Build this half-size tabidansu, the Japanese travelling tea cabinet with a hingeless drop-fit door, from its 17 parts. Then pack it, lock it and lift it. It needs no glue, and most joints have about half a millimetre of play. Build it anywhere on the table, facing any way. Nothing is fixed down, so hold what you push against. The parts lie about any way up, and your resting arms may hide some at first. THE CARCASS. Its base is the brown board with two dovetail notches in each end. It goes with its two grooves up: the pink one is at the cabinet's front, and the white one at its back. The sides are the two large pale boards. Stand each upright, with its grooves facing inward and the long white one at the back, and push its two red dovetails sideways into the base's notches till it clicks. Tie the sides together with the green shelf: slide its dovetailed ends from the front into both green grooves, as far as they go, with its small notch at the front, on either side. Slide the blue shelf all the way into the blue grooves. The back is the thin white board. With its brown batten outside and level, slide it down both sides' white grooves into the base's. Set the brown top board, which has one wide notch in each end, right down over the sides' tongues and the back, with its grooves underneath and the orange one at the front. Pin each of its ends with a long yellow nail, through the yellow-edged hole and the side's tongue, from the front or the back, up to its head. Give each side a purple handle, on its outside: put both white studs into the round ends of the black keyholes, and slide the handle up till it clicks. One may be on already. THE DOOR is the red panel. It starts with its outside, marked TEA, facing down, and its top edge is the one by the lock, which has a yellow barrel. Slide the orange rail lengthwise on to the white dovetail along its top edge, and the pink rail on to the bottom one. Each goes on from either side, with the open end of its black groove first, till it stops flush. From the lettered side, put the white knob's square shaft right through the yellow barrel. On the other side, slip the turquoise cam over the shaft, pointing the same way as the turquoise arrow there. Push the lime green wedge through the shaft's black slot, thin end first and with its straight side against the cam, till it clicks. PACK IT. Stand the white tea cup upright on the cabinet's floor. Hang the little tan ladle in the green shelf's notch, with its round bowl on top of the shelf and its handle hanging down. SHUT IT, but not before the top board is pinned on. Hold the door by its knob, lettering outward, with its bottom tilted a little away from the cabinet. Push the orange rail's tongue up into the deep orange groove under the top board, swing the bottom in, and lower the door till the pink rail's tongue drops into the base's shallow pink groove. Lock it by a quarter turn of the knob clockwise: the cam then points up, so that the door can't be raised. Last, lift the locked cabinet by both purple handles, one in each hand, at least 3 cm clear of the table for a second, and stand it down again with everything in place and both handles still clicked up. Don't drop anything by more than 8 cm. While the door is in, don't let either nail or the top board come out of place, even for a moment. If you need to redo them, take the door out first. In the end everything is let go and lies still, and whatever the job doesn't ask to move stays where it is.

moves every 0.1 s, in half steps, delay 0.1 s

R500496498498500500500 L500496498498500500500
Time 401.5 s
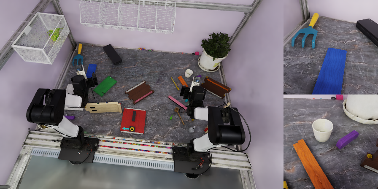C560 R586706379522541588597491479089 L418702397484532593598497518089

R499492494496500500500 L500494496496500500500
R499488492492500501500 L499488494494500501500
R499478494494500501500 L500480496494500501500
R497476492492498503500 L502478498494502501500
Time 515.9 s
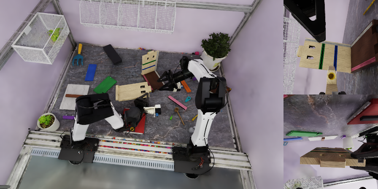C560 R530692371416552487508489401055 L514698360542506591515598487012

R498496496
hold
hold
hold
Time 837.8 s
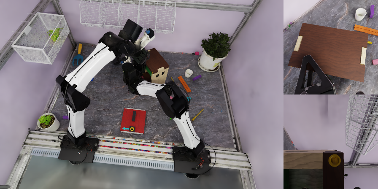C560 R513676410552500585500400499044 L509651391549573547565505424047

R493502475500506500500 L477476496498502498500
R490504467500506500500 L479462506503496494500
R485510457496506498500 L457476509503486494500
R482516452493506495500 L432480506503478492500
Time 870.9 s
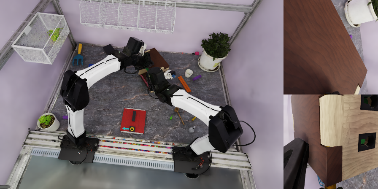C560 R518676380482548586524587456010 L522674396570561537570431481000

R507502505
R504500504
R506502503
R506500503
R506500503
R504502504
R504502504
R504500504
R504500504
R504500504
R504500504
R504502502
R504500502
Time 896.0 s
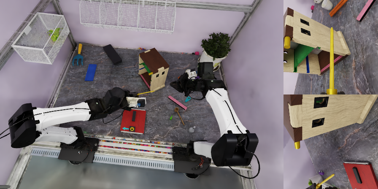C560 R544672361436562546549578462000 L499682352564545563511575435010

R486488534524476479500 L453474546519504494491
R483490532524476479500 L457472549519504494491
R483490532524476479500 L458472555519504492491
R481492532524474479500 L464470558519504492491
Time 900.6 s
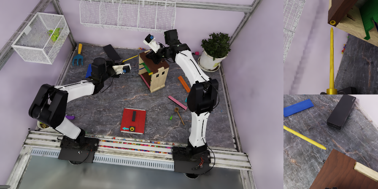C560 R513671409432561542552500585000 L478677403554524581526586457010

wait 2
R502504500
R502510500
R502514498
R502512498
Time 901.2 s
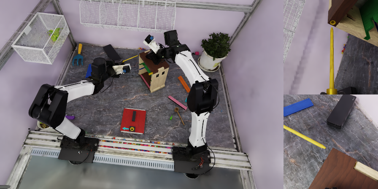C560 R513672409432560542552500585000 L478677403554524581526586457010

R502506496
R505508491
R507508489
R507508489
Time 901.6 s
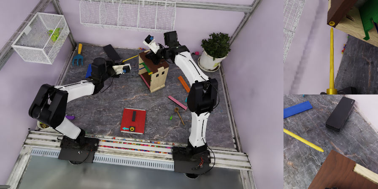C560 R512673410431558543552499585000 L478677403554524581526586457010

R507508487494502497500
R507508487494502497500
R507508487494502497500
R507508489494502497500
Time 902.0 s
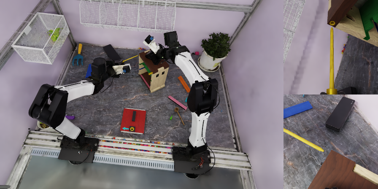C560 R512673410431558543552498585000 L478677403554524581526586457010

R505506491494500497500
R503506492
R503504494
R504504496
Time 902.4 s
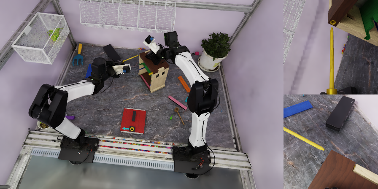C560 R513673409431559543552499585000 L478677403554524581526586457010

R502504496
R502504498
hold
hold
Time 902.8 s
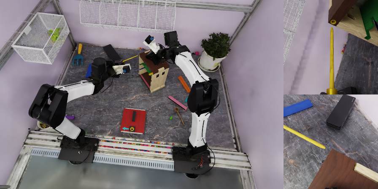C560 R513673409432560542553500585000 L478677403554524581526586457010

hold
R500504502
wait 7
L504500498498500502491
L508500497
L508500497
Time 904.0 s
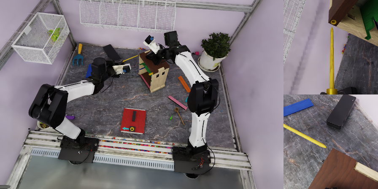C560 R513673408432560542552499585000 L478677403554524581526587457010

L506504497
L504508498
L504508500
L506510499
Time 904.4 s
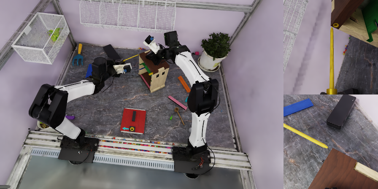C560 R513673408432560542552499585000 L479676403554523581526587458010

L506510499
L504512498
L504510498
L502510498
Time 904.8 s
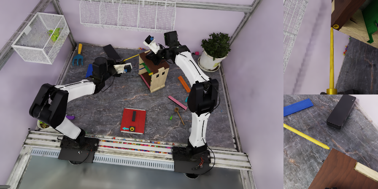C560 R513673408432560542552499585000 L479676403554523581526587458010

L502510498
L502510498
L502508498
L502504498
hold
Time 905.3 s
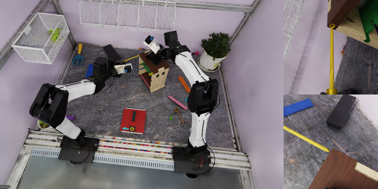C560 R513673408432560542552499585000 L479677403554525580525586456010

hold
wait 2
L500498502
L502498504
L504498504
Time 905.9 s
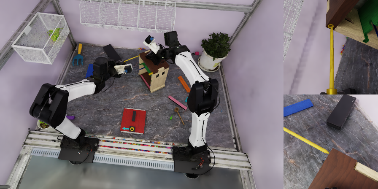C560 R513673409432560542552499585000 L480677403554525580525586456010

L504500504
L504500502
L504498502
L504500502
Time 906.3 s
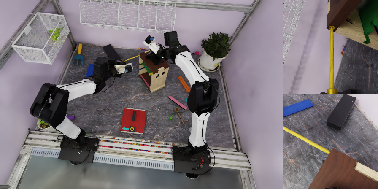C560 R513673409432560542552499585000 L480677403554525580525587456010

L504502502
L502504502
L500504502
L502502504
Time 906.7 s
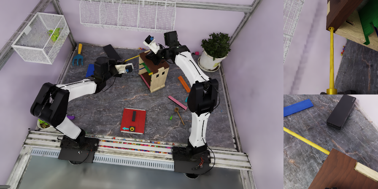C560 R513673409432560542552499585000 L481677404554525580525586456010

L503500506
L505498506
L507496505
L506498503
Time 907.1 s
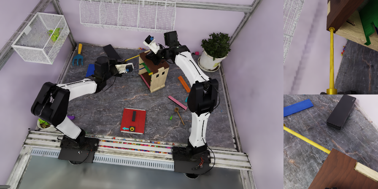C560 R513673409432560542552499585000 L481677404554525580525587456010

L506502503
L504502504
L504502504
L504500502
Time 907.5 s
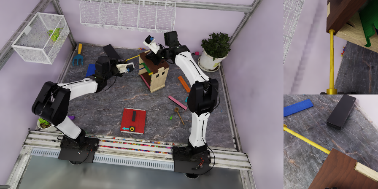C560 R513673409432560542552499585000 L482677405554525580524587456010

hold
hold
hold
hold
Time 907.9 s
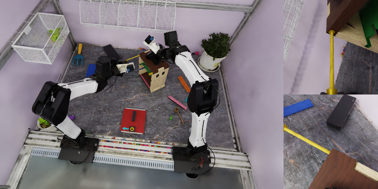C560 R513673409432560542552499585000 L482677405554525580524587456010

L500502502500498500509
hold
hold
hold
hold
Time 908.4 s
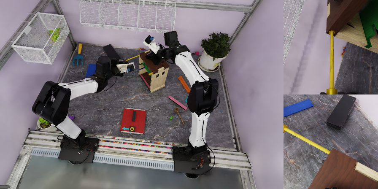C560 R513673409432560542552499585000 L483677405554525581524587457011

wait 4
L502500502
L509500505
L511498507
L513500509
L513498509
L513498509
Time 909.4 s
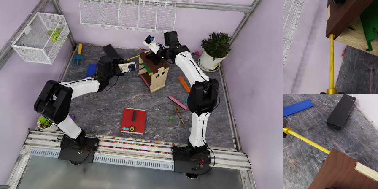C560 R513673409432560542552499585000 L484677406553525581525587457011

L513500509
L513498509
L513498509
L513500509
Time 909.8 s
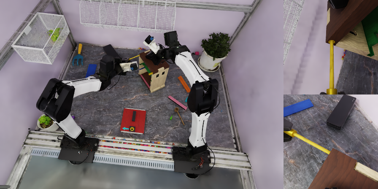C560 R513673409432560542552499585000 L487677407553525581525587457011

L513500507
L513500507
L513500509
L513500509
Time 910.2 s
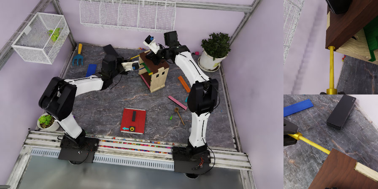C560 R513673409432560542552499585000 L489677408553525581525587457011

L513500509
L513500507
L509500505
L502500502
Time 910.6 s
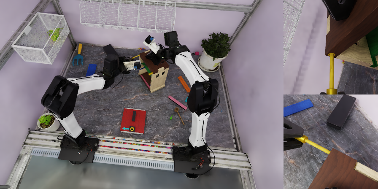C560 R513673409432560542552499585000 L491677410553525581525587457011

hold
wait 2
L504500504
L509500507
L513500509
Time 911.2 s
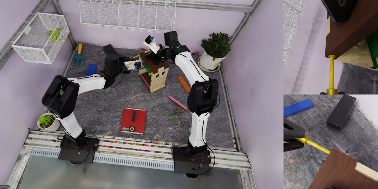C560 R513673409432560542552499585000 L492677410553525581525587457011

L515500510
L515500510
L515500510
L515500508
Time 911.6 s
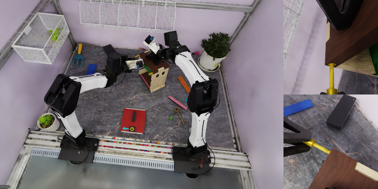C560 R513673409432560542552499585000 L495677412553525581524587457011

L513500509
L515502508
L515500510
L515502510
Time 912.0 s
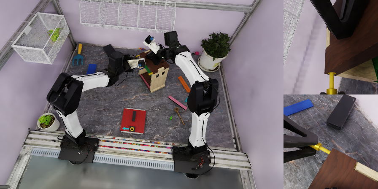C560 R513673409432560542552499585000 L497677413553525581524587457011

L515502508
L515502508
L515502508
L511500507
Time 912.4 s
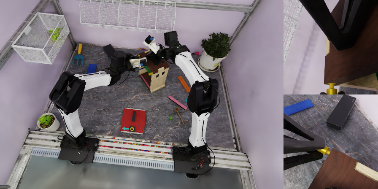C560 R513673409432560542552499585000 L499677414553525581524587457011

L504502504
L502502502
hold
L500502502500500500529
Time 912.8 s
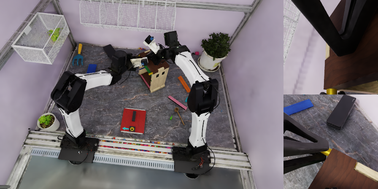C560 R513673409432560542552499585000 L500677415553525581524587457011

L500502502500500500529
L502500502500500500517
hold
hold
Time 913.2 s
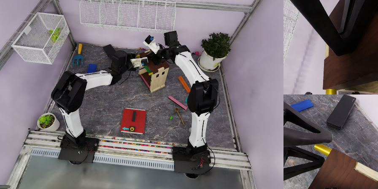C560 R513673409432560542552499585000 L500677415553525581525587457039

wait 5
R502496496 L495500492
R501488494496500500500 L492498487
R503484490494500501500 L488496479
R505478487492498501500 L483496474
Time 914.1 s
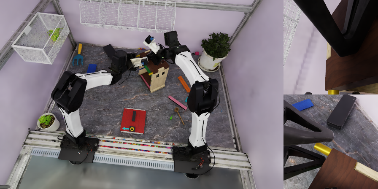C560 R513673409432560541552500585000 L500677415553525581525587457039

R509472489492502501500 L476498468496498498500
R513466490492506503500 L474492467492498497500
R530456495492516503500 L464486464487494493500
R547444503494526503500 L452486463483490490500
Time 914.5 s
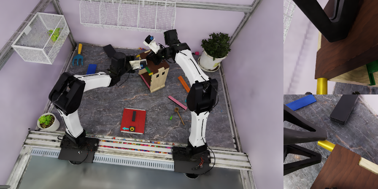C560 R514673407433564538553505585000 L498679412552529580524585454039

R560436513496536504500 L443484472481486488500
R569428522503544506500 L439484481481484488500
R577424524504552504500 L439480491485484490500
R587420522508558503500 L437480495489484491500
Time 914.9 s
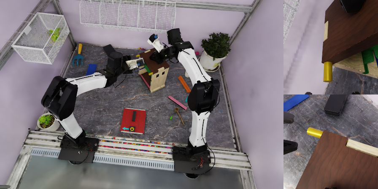C560 R520673407438568539563514576000 L493676408551532580531580448039

R588424516508560501534 L453486493493488493500
R588426512508560503534 L467492492496492496500
R586432510508560501523 L477498493
R588442510506560501500 L479500492
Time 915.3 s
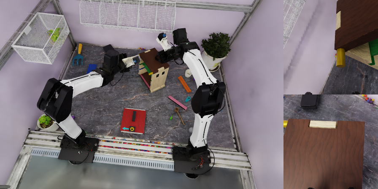C560 R531672407451573548581517556033 L489674408548533581536577447039

R587448508506560501500 L481496494
R585448507506558501500 L481494494
R587450506508560499500 L483492496
R591458506506560499500 L488494497
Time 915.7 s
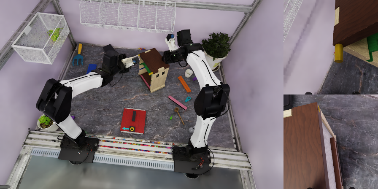C560 R542674406466578553593518533034 L488674407547534581537576447039

R595466503504562498500 L494496499
R597474503504562496500 L500502500
R585464508508560499500
R574458516514556500500
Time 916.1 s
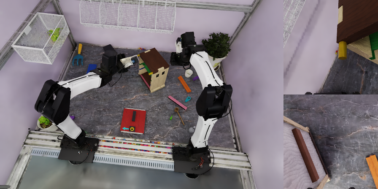C560 R555680404485585550599515504034 L486673407547534582537576447039

R572458518516556500500
R575466520514556500500
R575474520514556500500
R575482522512556501500
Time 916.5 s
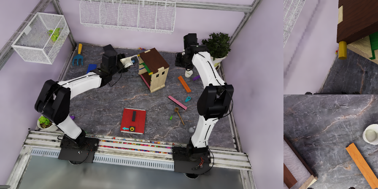C560 R566683402500588547597511478034 L486673407547534582537576447039

R575488524512556499500
R573490524512556499500
R573490526514556496500
R574484530516556496500
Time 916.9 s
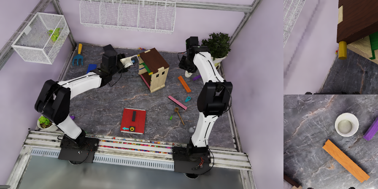C560 R576691400514592536588505454034 L486673407547534582537576447039

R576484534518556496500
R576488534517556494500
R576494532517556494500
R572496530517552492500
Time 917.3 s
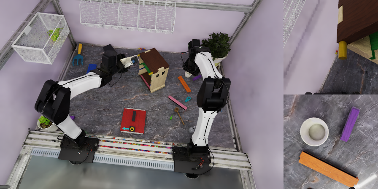C560 R587699399524594525574498433034 L486673407547534582537576447039

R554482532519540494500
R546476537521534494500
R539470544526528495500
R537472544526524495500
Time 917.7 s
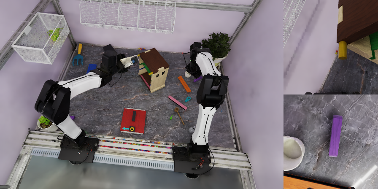C560 R594706399530594515560494421034 L486673407547534582537576447039

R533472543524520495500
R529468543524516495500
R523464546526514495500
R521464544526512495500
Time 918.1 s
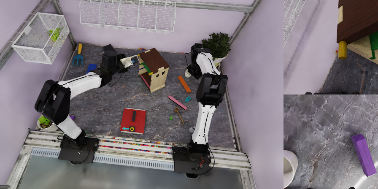C560 R597710400531594512554492416034 L486673407547534582537576447039

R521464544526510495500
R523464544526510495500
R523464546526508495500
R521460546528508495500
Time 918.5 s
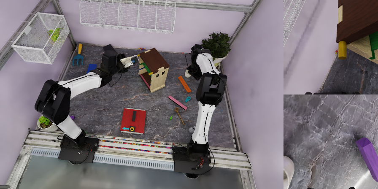C560 R598713400531595509552491415034 L486673407547534582537576447039

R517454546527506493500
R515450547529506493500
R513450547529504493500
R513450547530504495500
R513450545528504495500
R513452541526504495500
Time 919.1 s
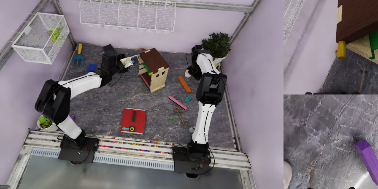C560 R599713400532594510550492414034 L486674407547534582537576447039

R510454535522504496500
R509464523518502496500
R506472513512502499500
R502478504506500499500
